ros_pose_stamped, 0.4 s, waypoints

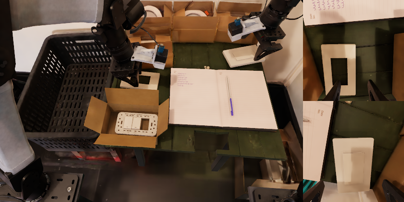R 455 -256 64, 2 17 -98, 96 28 7, 94. L 316 95 56, -3 -25 -97, -100 9 1, 46. Camera -78 -1 552, 53 8 -84, 8 -100 -4
right_pose: {position: {x: 0.4547, y: -0.2559, z: 0.0638}, orientation: {x: -0.595, y: -0.799, z: -0.075, w: 0.045}}
right_gripper: {position: 0.0937}
left_pose: {position: {x: 0.3163, y: 0.0954, z: 0.0562}, orientation: {x: 0.671, y: -0.730, z: 0.085, w: 0.097}}
left_gripper: {position: 0.0456}

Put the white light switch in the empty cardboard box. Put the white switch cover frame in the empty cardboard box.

right_pose: {position: {x: 0.4566, y: -0.2517, z: 0.0257}, orientation: {x: -0.595, y: -0.799, z: -0.075, w: 0.045}}
right_gripper: {position: 0.0945}
left_pose: {position: {x: 0.3193, y: 0.0947, z: 0.0165}, orientation: {x: 0.671, y: -0.730, z: 0.085, w: 0.096}}
left_gripper: {position: 0.0450}
